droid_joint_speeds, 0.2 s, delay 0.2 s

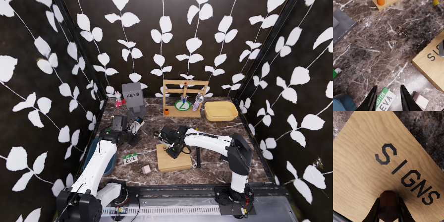R joints 58 109 85 -60 1 7, 204 14 83, 7 8 -99, 77 -64 0, 25. L joints -7 61 53 -48 15 24, 267 223 172, 47 -33 -82, -58 -82 0, 36. Camera -131 74 873, 64 -2 -77, -1 -100 1

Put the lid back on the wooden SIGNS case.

[-0.01, -0.07, -0.10, 0.04, -0.01, 0.00, 0.87, 0.00, 0.00, 0.00, 0.00, 0.00, 0.00, 0.62]
